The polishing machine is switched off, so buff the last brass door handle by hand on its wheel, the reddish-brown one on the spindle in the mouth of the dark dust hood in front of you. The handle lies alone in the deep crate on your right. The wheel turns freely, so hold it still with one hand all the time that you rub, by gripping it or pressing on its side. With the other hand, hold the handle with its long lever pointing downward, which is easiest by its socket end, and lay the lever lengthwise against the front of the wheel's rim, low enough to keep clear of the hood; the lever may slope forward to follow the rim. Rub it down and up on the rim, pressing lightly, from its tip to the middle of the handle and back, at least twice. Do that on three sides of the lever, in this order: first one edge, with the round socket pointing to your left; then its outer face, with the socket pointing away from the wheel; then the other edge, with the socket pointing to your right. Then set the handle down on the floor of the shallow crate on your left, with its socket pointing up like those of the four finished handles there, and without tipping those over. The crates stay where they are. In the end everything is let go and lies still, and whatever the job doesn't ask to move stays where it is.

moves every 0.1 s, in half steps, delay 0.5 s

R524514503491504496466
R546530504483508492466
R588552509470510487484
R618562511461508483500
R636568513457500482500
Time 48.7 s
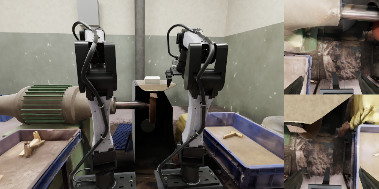C513 R545530430493588548599501513083 L450532421497589545600499508092

R640564516461492483500
R638564514466484488500
R636564513467478493500
R636568513472472496500
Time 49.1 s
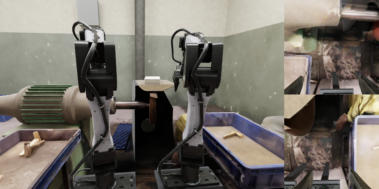C513 R556539430498595532600501505059 L450532421497589545600499508092

R636572515476468499500
R634572513482466500500
R634572513485466501500
R636570513490466500500
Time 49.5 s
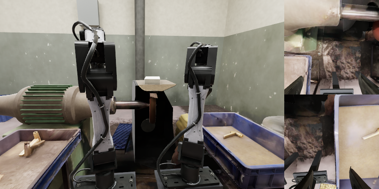C513 R579553433501600508600499505059 L450532421497589545600499508092

R636572513493466496500
R636574513493466492500
R636574513494466489500
R623568510495470485500
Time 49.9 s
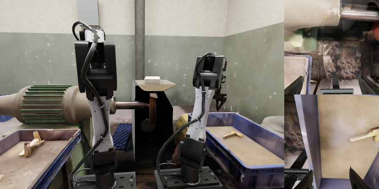C513 R605569436499600494599502517059 L450532421497589545600499508092

R607564505496472483500
R575548502497478487500
R553538501498484489500
R531524500500490492500
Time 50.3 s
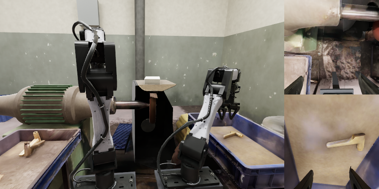C513 R625581439502600491596501528059 L450532421497589545600499508092

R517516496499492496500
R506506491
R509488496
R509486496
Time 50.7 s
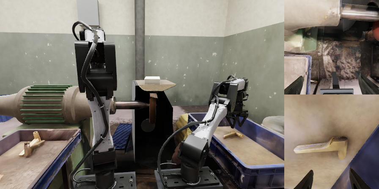C513 R638593439509599490593495537059 L450532421497589545600499508092

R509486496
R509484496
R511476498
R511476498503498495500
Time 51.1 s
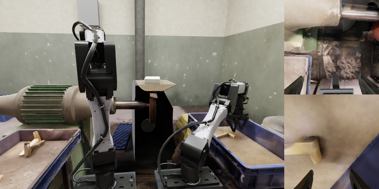C513 R638596439509599488592496539059 L450532421497589545600499508092

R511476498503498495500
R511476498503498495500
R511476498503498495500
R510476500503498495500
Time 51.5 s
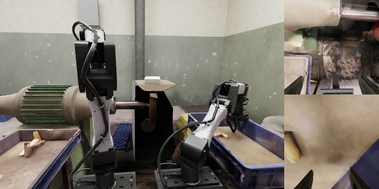C513 R638597439509599487592497540059 L450532421497589545600499508092

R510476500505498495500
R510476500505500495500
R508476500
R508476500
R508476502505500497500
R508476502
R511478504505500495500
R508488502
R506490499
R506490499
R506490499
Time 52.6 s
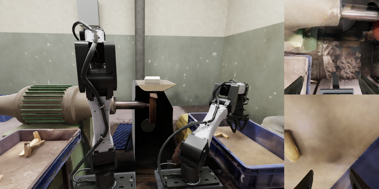C513 R639595439510599488592495539059 L450532421497589545600499508092

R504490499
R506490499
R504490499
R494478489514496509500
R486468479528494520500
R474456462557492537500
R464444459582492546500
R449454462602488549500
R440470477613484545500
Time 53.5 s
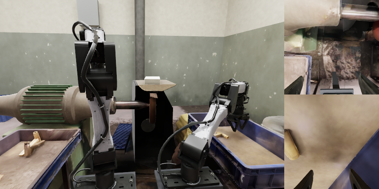C513 R638596437507599489592498540059 L450532421497589545600499508092

R429484487610484538500
R430486493604488531500
R444486514584494520500
R459484530565498510500
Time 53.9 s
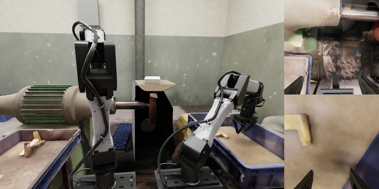C513 R637592426490598518593502537058 L450532421497589545600499508092

R474480535544498503500
R481476533528498502500
R490472527518498500500
R494472519515498499500
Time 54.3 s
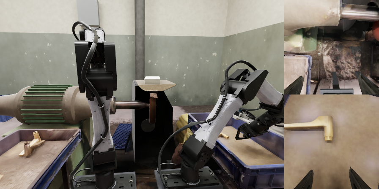C513 R627597419473576559592503539058 L450532421497589545600499508092

R492474517513498499500
R494476517511498498500
R495476515511498498500
R495476515509498498500
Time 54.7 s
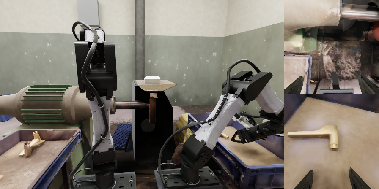C513 R625598422472567569592500539058 L450532421497589545600499508092

R495476515509498498500
R495478515509498498500
R495478515509498498500
R495476513509498498500
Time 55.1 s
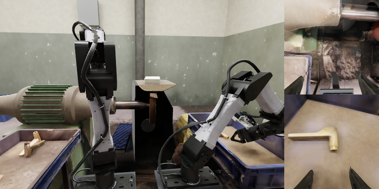C513 R625598422471566570592500539058 L450532421497589545600499508092

R495476513509498498500
R495478513509498498500
R495476513509498498500
R495478513509498498500
R495476513509498498500
R495478513509498498500
R495478513509498498500
R495476513509498498500
R495478513509498498500
R495478513509498498500
R495478513509498498500
R495478513509498498500
R495476513509498498500
R495480513509498498500
R496488509506498499500
R497494505
R497496505
R497496505
R493506521
R490516537504496501500
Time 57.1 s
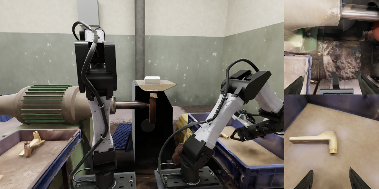C513 R624596423472564571592498539058 L450532420497589545600499508092

R481528549502494502500
R476538554501496506500
R473548547497500512500
R473554539497502516500
R476552527494504517500
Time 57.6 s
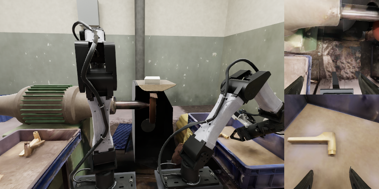C513 R624596426472564571591494541058 L450532420497589545600499508092

R477548520494504517500
R484538509495504515500
R487532503495504513500
R490530498497504512500
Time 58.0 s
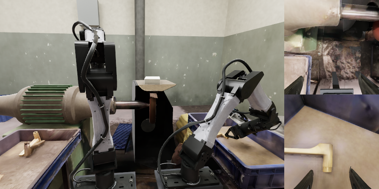C513 R622599435472564572589489544058 L450532420497589545600499508092

R490528498497502512500
R490526498497502512500
R492526498498502510500
R492526498498502510500
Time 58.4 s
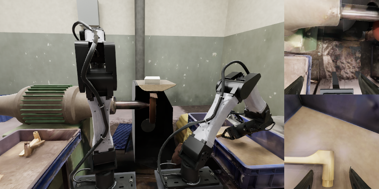C513 R621601437471564571590492543058 L450532420497589545600499508092

R492526498497502512500
R492526498497502512500
R492526498498502510500
R492524498498502510500
R492524498498502510500
R492524498498502510500
R492524498498502510500
R492524498498502510500
R492520498498502510500
R494514499499502506500
R498508500
R498508500
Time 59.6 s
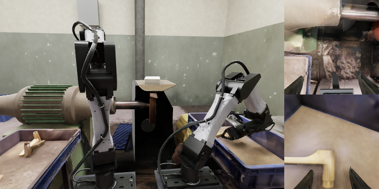C513 R621602437471564572590492543058 L450532420497589545600499508092

R498508498
R498508498
R498508498
R498508498
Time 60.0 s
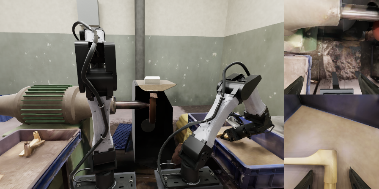C513 R620604438470563572591495542058 L450532420497589545600499508092

R498508498
R498506498
R497508495498500502478
R497508493498498502478
R499508494496498499460
R503508495496500499463
R505506495497500497480
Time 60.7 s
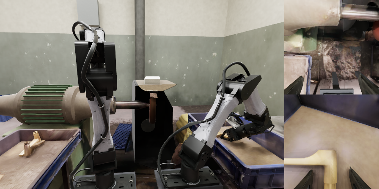C513 R620604438470562572591496542053 L450532420497589545600499508092

R503508495497500497480
R503508495497500497480
R503486497498500500490
R504464499
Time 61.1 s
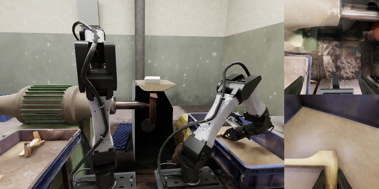C513 R619604438469562572591497542021 L450532420497589545600499508092

R505436495496512511490
R510410492491524521490
R515400489483544541490
R521392488476562554490
R523398487470574565490
R520410484462580572490
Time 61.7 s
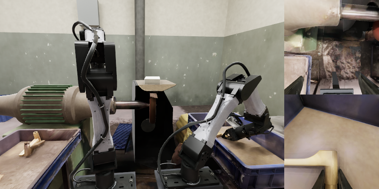C513 R617604436466563570591503541021 L450532420497589545600499508092

R516422485458584573490
R515428487454584572490
R515428487452588571490
R517430487453590567490
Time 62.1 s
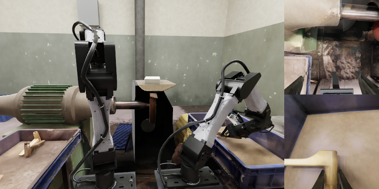C513 R614598431463566566590542509021 L450532420497589545600499508092

R521430488451592565490
R521430486450592563490
R523434487448594560490
R525434487448596558490
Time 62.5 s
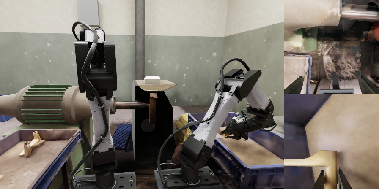C513 R612597428460569560564568465021 L450532420497589545600499508092

R527436487447598556490
R530436486447598556490
R530438486445598554490
R530442484443598553490
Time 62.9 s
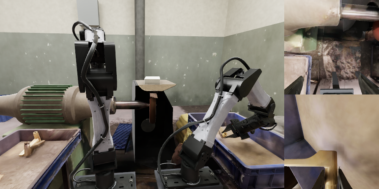C513 R610596424457573554512564424021 L450532420497589545600499508092

R528450486449590548490
R527458487454584543490
R524464491462568533490
R522468493470554526490
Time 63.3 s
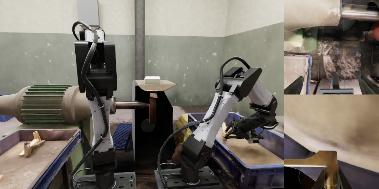C513 R610594420455575548456529415021 L450532420497589545600499508092

R521480496483534513490
R521496496491520504490
R521504496496510499490
R519510496499506496490
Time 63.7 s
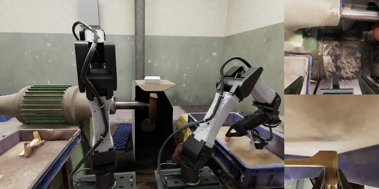C513 R611591417454577545423490437021 L450532420497589545600499508092

R515512495499504496490
R511512494
R508514491
R508516491498502498490
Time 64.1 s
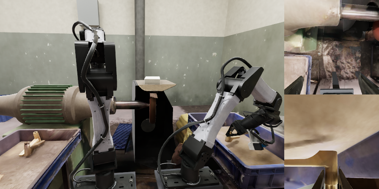C513 R611592417454577544417479449021 L450532420497589545600499508092

R504520489
R501526486494502501490
R499522485491502502490
R499520484491500502490
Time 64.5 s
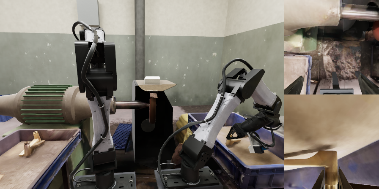C513 R612596417455578544416479450021 L450532420497589545600499508092

R499520484489500502490
R499520484489500502490
R499520484489500502490
R499520484489500502490
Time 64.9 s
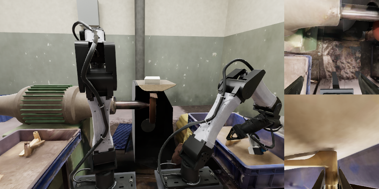C513 R613597417456577546415481450021 L450532420497589545600499508092

R499520484489500502490
R499520485489500502490
R510492494497502497531 L509510506498494491460
R520466504506504493531 L518520510494490482460
R519464506506504491522 L537540520485478466460
R521460507506502489500 L557556529480470451460
R528446502507502485500 L571562532474460441460
R535432499508502481500 L577558531470452438478
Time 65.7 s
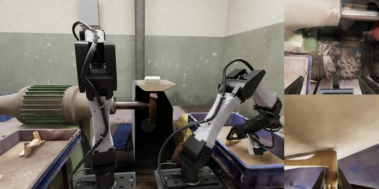C513 R613597417456577546415481450027 L450532420497589545600499509071

R537416490508502481505 L581550530466450437500
R539404482506500481505 L586546529462448439500
R532388486495494474500 L589542523460450440500
R522378493483486464500 L593536522461452442500
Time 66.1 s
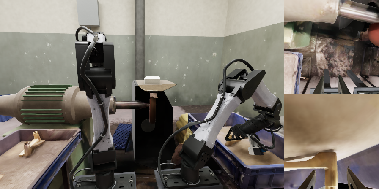C513 R613597417456577545415480451050 L457540425511593536595480524001

R504406509460474448500 L594532520461456442500
R489438524440464436500 L595532523459460444500
R478466528427460433500 L594530531457464446500
R484480517420462427500 L593530534455466445500
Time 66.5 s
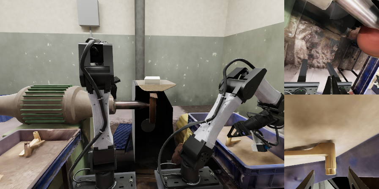C513 R615589415456578545414478453054 L467548430528593525580464547000

R502480500419462421500 L592524540454466447500
R514474493420462415500 L590516546454466447500
R518470494421462413500 L587510552452468449500
R519470498421460411500 L586506557451468451500
